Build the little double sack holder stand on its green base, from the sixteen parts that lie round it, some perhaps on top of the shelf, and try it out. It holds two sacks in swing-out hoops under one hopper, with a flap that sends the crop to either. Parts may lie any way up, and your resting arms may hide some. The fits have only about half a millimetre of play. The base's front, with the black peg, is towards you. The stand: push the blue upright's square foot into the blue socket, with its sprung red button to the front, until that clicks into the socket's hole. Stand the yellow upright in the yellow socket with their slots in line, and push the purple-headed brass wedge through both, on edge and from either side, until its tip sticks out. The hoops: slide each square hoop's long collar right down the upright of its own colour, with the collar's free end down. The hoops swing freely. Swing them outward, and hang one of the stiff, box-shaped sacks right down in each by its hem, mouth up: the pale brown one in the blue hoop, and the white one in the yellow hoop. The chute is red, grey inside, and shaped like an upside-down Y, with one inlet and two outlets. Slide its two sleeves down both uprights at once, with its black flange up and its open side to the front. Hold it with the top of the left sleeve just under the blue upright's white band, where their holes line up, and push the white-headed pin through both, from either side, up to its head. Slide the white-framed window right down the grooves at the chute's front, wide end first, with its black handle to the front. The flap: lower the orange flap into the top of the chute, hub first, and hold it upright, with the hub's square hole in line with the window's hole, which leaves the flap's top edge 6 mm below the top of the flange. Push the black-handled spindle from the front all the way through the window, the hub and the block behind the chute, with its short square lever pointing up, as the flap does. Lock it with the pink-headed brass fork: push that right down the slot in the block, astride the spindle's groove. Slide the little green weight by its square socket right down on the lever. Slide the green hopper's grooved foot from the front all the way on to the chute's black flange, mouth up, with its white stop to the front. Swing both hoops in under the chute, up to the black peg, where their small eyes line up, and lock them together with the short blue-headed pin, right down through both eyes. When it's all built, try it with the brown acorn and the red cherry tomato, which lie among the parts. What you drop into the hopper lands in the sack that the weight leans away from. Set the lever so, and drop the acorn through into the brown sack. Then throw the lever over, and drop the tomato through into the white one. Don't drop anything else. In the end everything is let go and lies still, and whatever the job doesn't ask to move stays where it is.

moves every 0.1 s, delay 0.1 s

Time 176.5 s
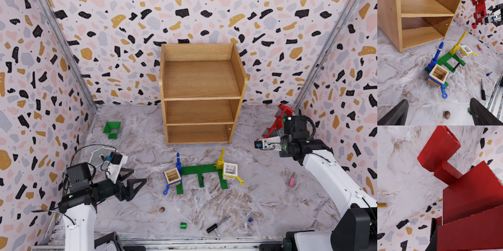C551 R595678372521571567491433574003 L459677335571539559570465438077

R424477477519481525498
R418484476513479528498
R417485472507477530498
R418485466504477532498
R423484459500477532498
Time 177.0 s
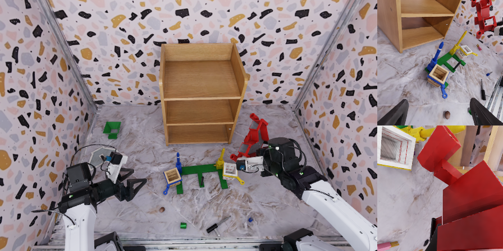C551 R566681357485567573488425566003 L459677335571539559570465438077

R426484453498477532498 L500500500500501500500
R431485445494478531498 L500500499499500499500
R436486439490478530498 L500499498
R439486438489474528498 L501503506500501502472
R442487438489470527498 L502507514503502507472
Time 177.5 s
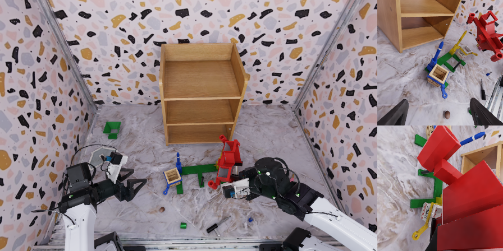C551 R541686333446566552486432572003 L459677335571539559570465438071

R444481457496464529498 L516508525511508513484
R444472474503460532498 L527507533519512518500
R453467504512460535498 L546503534528516518500
R463465522520460537498 L557501534533517516500
R481470533525466536498 L568496524535516510500
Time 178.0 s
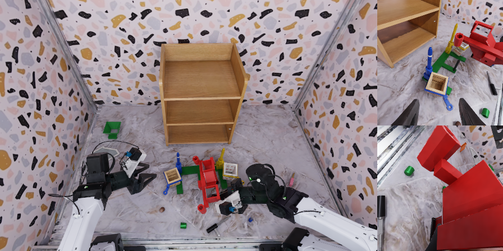C551 R526692322419556516473440576003 L473679341577541549557487419049

R495473534529471533498 L573490517535515505500
R504482528523482523498 L570485509532512500500
R509492523516491514498 L566479507528510496500
R505489512512494509498 L546492502516507497500
R500485504510494507498 L530505498506504500500
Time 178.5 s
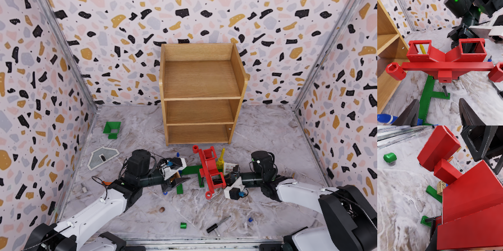C551 R528697336407536508477428566003 L504680340588532534529519406049

R496481500509494507498 L512504501
R495481499508495506498 L505501504
R496482500507496506498 L501498506502497499500
R496482500507496506498 L500498506502497499500
R496484500506496505498 L500498506501497499500
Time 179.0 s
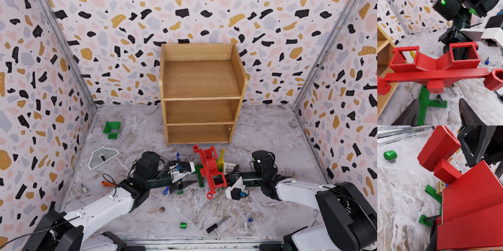C551 R528697337406534507477425562003 L509681339589532531525521406049

R497487500505497504498 L500499505
R498490501503499502498 L500499504
R499493502 L500500503
R500496502
R500498502
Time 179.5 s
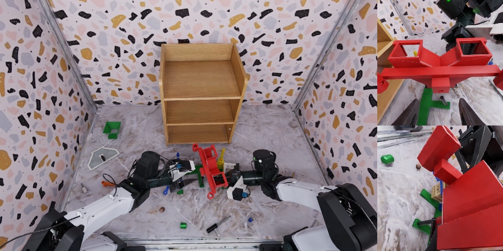C551 R528694336405530505479422558003 L509681340589531534528522407049

R500499502
R500500502 L500502499
L500502499
L500502499
L500501499
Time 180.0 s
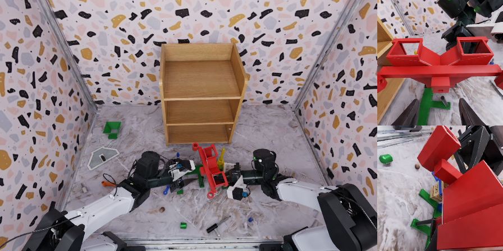C551 R527693336405530505479421558003 L509681341589531534528522407049

hold
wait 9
L502500502501499499500
L505499505502498498500
L512502507502498498500
L516503509502498498500
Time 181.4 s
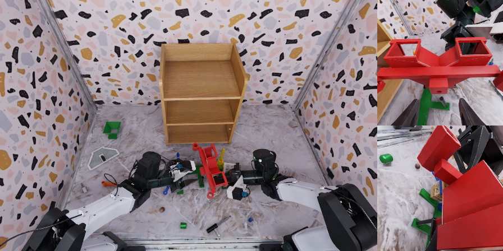C551 R527693336405530506479422558003 L510681340589531534528522407049

L518502510502498499500
L518498513503497498500
L516495512503498498500
L515492512503499498500
L510489510504499498500
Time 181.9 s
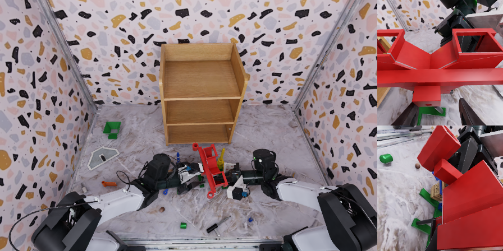C551 R528693336405530506479422558003 L516688341588534532527519406049

L506487509504498497500
L504487508504498497500
L503488508503498497500
L503489508503499498500
L503489507503499498500
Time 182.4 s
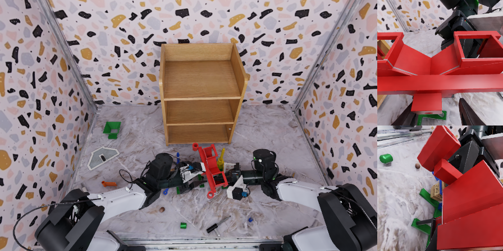C551 R528693336405530506479422558003 L517687341588534532527520406049

L503490507503499498500
L501494505
L500497503501499499465
L500499501500500500465
L500499500500500500482
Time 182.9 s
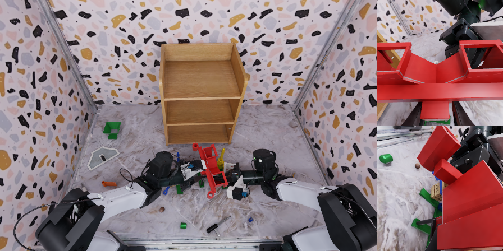C551 R527693336405530505479422558003 L518685343589531534528522407029

L500500499500501500489
L500500499500501500489
L500500499500501500489
L501500498
L501500498
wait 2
R500500501500500500523
R500500501500500500523
R500500500500500500517
R501503498 L501497500
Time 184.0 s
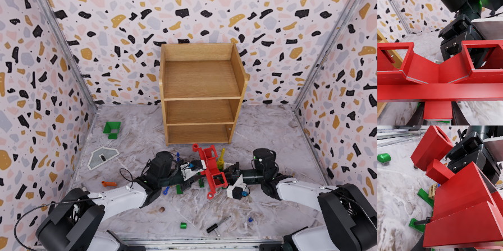C551 R527692337405529506479421557024 L518686343588532534528521406026

R501504498 L501496500
R501504498 L501496500
R503500497499499499500 L500496500
R505495496499498499500 L500496500
R510494495 L500496501
R513491494 L500496501
R514493493500496500500 L501496501503500499490
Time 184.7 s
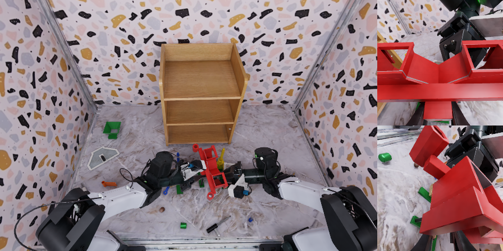C551 R529692337405531507479422559025 L518685343589532533528521406026

R514494492500496501500 L501496501504501499490
R513493491500496501500 L495502496496497501490
R513493490500496501500 L489508490486494502490
R510495489500497500540 L482506484476489502490
R507498489499499499540 L475505479468484501490
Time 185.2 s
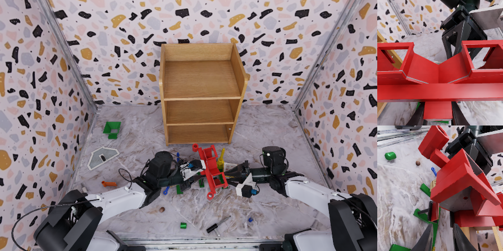C551 R536690337405531507479422559033 L517684342589532533529518406026

R502493490503501499540 L468507474460479501490
R498486493508503499527 L463512470455476501490
R496481492510505500518 L457517466451472501490
R494479493510506501505 L453521462449470501490
R499475498506510504500 L455516463450471497490
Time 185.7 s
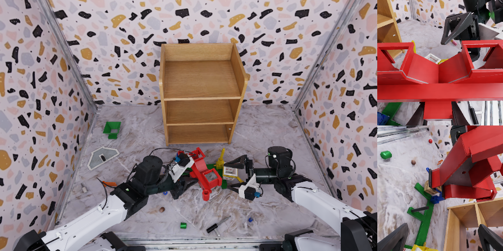C551 R536683335405529513481416551089 L507676332584539538548481414026

R506471506504513508500 L459509467453472492490
R517468516501518511500 L477500481456477486490
R524466524499522514500 L494491495459481481490
R521469529500521512500 L512482512460486477490
R514471530502518511500 L524474523460490475490
